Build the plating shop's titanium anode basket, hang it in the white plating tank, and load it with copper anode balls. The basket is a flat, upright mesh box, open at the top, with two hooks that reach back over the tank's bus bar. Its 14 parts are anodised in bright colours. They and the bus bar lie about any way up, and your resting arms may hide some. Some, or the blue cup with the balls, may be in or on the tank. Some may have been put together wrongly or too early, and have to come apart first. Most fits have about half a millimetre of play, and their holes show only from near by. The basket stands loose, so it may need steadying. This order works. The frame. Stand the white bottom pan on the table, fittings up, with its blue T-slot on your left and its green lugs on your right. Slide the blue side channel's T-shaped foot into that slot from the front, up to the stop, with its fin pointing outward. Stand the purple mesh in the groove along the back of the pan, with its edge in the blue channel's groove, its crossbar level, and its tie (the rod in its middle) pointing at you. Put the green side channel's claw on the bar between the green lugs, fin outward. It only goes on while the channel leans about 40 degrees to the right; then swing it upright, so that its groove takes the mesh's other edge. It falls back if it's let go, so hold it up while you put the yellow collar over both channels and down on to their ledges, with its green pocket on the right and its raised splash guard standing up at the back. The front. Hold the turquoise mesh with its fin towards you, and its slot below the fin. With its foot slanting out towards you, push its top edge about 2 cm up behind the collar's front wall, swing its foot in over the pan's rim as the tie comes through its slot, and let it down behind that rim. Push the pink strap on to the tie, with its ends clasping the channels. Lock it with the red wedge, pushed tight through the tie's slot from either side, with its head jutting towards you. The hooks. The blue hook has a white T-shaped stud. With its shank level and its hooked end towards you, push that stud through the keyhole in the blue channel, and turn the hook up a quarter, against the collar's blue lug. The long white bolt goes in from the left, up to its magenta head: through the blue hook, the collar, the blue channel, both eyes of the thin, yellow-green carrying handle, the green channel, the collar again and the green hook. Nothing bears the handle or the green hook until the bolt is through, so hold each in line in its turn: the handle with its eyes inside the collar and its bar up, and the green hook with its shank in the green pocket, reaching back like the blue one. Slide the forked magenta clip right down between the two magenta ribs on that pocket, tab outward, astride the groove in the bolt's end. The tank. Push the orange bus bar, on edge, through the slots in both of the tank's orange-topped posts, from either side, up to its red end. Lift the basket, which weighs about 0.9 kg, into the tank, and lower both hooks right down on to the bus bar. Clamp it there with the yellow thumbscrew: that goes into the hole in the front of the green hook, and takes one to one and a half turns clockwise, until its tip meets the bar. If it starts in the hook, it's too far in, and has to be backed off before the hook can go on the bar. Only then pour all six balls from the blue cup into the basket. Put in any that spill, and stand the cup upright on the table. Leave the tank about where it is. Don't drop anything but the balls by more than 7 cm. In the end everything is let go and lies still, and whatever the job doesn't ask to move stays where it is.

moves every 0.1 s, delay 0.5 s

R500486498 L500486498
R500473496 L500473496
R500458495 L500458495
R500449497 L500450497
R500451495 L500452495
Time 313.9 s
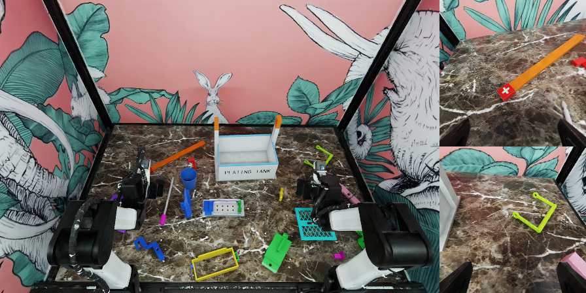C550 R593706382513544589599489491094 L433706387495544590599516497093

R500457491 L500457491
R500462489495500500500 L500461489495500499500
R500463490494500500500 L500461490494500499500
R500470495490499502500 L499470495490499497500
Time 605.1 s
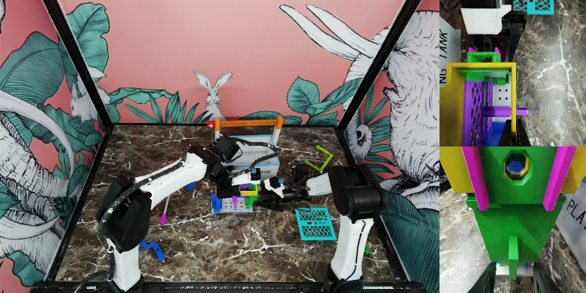C550 R536714366403525500500501600040 L519692358551586501502500400004

L501502500
L501501500500500499522
L500500500500500499522
L500500500500500499517
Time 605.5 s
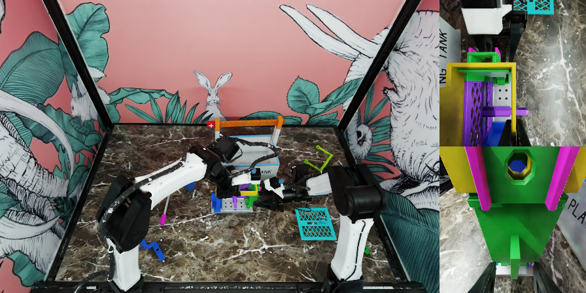C550 R536714366403525499499501600040 L519693358551586501502500400004

hold
hold
L499500498
hold
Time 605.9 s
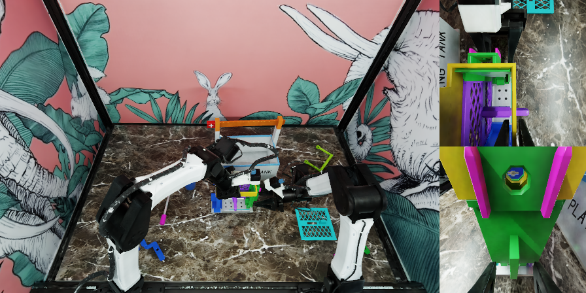C550 R536714366403525499499501600040 L519693358551586501501500400016

hold
L500498500
L500497500
L500497500
L500497500
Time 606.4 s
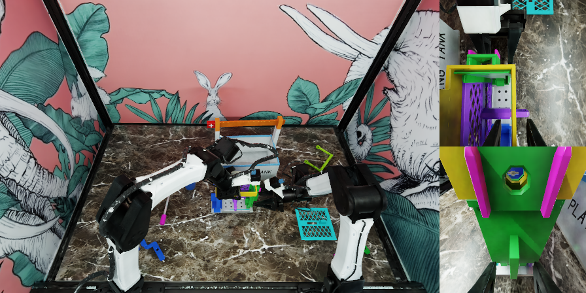C550 R536714366403525499499501600040 L519694358552586500501500400025

L500498500
L500498500
L500498500
L500498500
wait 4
R501500500 L497496500
R502499500 L495491500
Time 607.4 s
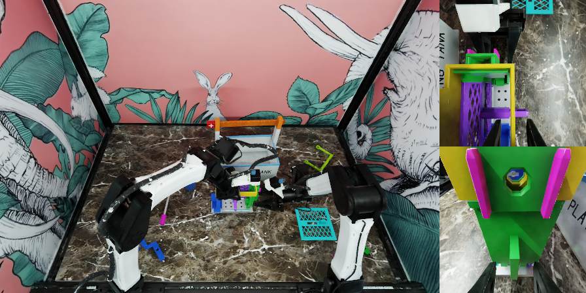C550 R536714366403525499499501600040 L519693357552586500501500400025

R502499500 L492487500
R503499499 L491485501500499500500
R504499499 L488482502500498501500
R505500499 L486481503500497501500
R505499499 L479482504500493501500
R505500499 L472485505499489502500
R505500499 L464489507498484503500
